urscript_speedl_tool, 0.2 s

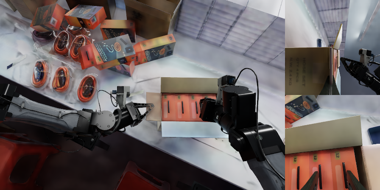R 229 600 199, -6 79 61, 98 16 -10, 49. L 30 626 196, 88 12 45, 14 -99 0, 2. Camera 805, 0 93 36, 100 0 0

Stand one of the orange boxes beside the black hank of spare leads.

speedl(in_tool([-0.026, 0.005, 0.028, -0.01, -0.01, 0.00]), a=5) # right
rq_move(122) # right
speedl(in_tool([0.000, 0.000, 0.000, 0.00, 0.00, 0.00]), a=5) # left
rq_move(255) # left
